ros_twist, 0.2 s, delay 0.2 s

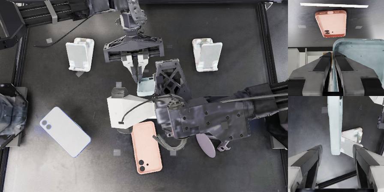R 22 -56 230, 51 0 -86, 85 14 50, 39. L 84 18 133, -69 -11 -72, 11 -99 5, 2. Camera -160 -7 805, 28 1 -96, 0 -100 -1

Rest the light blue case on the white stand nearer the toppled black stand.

right_twist: {linear: {x: 0.003, y: 0.002, z: 0.001}, angular: {x: -0.03, y: -0.01, z: -0.03}}
right_gripper: {position: 0.000}
left_twist: {linear: {x: 0.000, y: 0.000, z: 0.000}, angular: {x: 0.00, y: 0.00, z: 0.00}}
left_gripper: {position: 0.000}
